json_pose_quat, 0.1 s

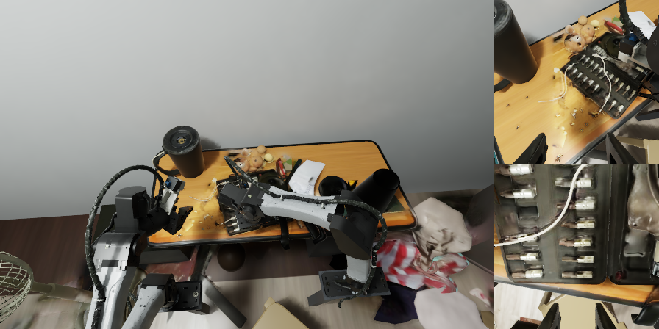R 207 18 76, 14 4 -99, 19 -98 -1, 31. L 212 215 238, 63 -43 -65, -57 -82 -1, 52. Camera -103 29 923, 54 -1 -84, -7 -100 -3
{"right": {"position": [0.207, 0.018, 0.076], "rotation": [0.012, -0.993, -0.095, -0.074], "gripper": 0.031}, "left": {"position": [0.212, 0.215, 0.238], "rotation": [0.122, 0.866, -0.273, 0.400], "gripper": 0.052}}

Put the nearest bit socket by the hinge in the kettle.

{"right": {"position": [0.209, 0.018, 0.057], "rotation": [0.005, -0.993, -0.095, -0.070], "gripper": 0.030}, "left": {"rotation": [0.123, 0.867, -0.272, 0.400]}}
